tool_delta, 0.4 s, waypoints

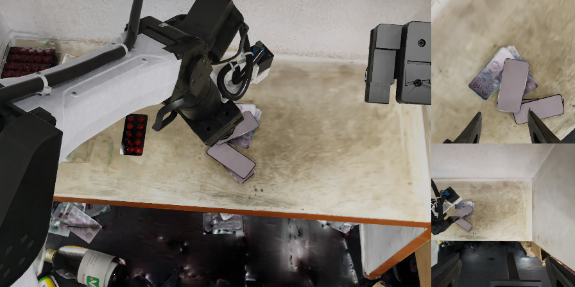R 196 395 257, 2 88 48, 100 1 -7, 92. L -3 650 347, 24 96 18, 60 0 -80, 50. Camera 700, 0 90 43, 100 1 0

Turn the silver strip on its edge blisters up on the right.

R500500500 L514509518495505521499
